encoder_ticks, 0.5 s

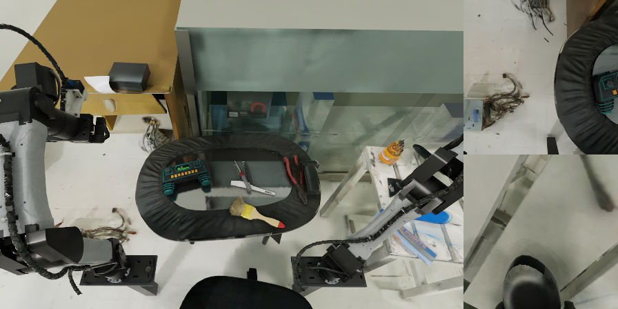R joints -52 125 129 -88 0 98, 270 -657 180, 7 -9 -99, -49 86 -12, 37. L joints 13 77 99 -85 6 12, 271 355 312, 46 -1 -89, -1 -100 0, 93. Camera -163 -11 872, 56 -1 -83, 0 -100 1
1455,3467,3521,1049,2045,3163,37,2196,2925,3170,1082,2119,2186,93

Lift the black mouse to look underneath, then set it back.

1489,3528,3650,1006,2042,3195,32,2196,2925,3170,1082,2119,2186,93
